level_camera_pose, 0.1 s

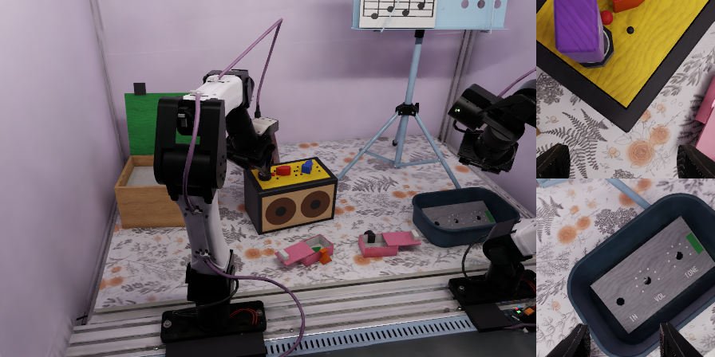R 461 454 815, 16 75 64, 90 15 -40, 33. L -25 489 853, 25 92 31, 84 -5 -54, 53. Camera 688, 0 52 85, 100 -1 0
R615613454516575564590515460033 L494622463525592531584495446053

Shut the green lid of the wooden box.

R615613454516575564590515460034 L485612470533582546586493449054
